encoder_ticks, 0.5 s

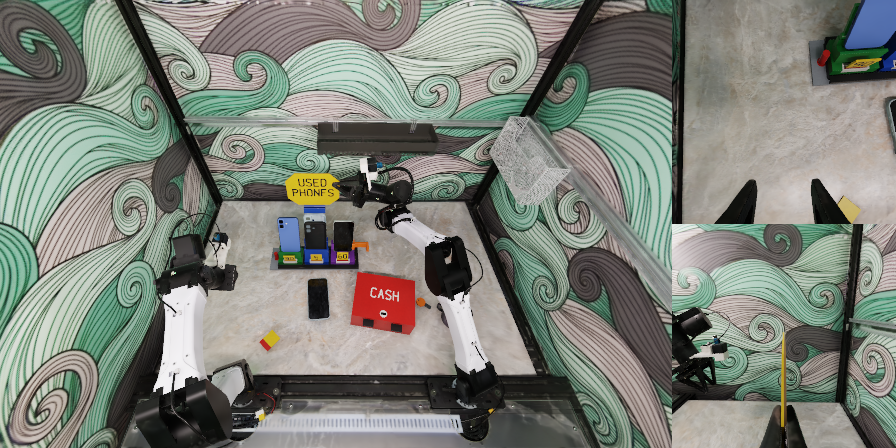R joints 22 141 117 62 -64 35, 489 56 341, -2 96 28, 100 1 2, 3. L joints 20 63 58 -55 12 20, 264 364 193, 53 -3 -85, -5 -100 0, 40. Camera -120 60 894, 64 0 -77, 0 -100 1
2300,3658,3379,2759,1323,2441,3,2280,2767,2708,1420,2187,2274,40

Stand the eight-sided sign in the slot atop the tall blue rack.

2297,3665,3379,2762,1317,2441,0,2280,2767,2708,1420,2187,2274,40
